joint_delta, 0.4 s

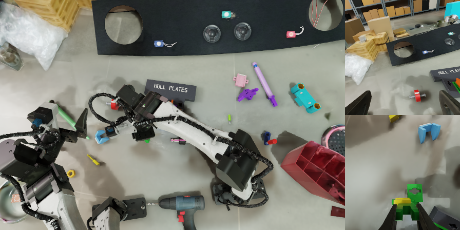R joints 47 114 99 -61 -18 -52, 261 123 137, -8 37 -92, 98 18 -1, 27. L joints 34 57 42 -2 51 23, 323 288 295, 93 -32 -19, -34 -93 -15, 94. Camera 87 17 829, 30 -5 -95, -15 -99 0

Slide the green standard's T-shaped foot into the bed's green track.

R500493498505497498473
